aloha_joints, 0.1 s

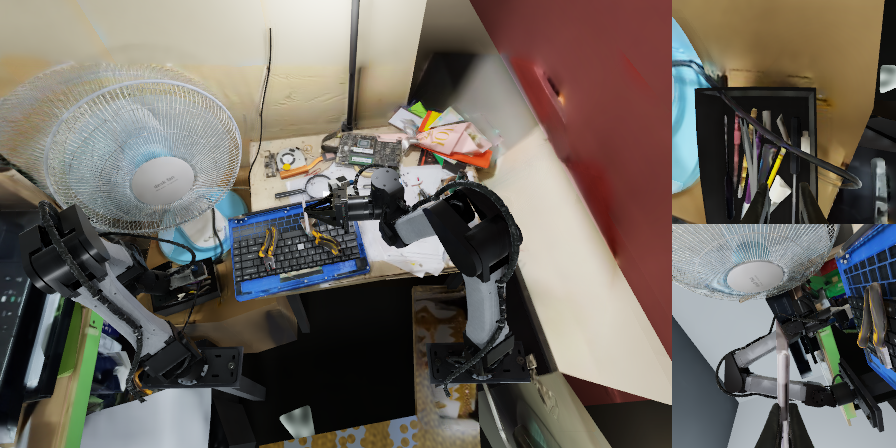R joints 31 117 51 59 -59 104, 312 49 130, 0 100 -7, -35 -6 -93, 7. L joints 37 116 35 -9 21 111, 224 405 -110, 22 -28 -93, -94 -30 -13, 21. Camera -122 -22 888, 47 1 -88, -1 -100 -2
[0.651, 2.028, 0.619, -0.160, 0.368, 1.936, 0.23, 0.546, 2.046, 0.883, 1.032, -1.022, 1.820, 0.08]

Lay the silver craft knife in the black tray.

[0.668, 1.935, 0.604, -0.240, 0.377, 1.946, 0.22, 0.546, 2.046, 0.884, 1.028, -1.022, 1.818, 0.01]
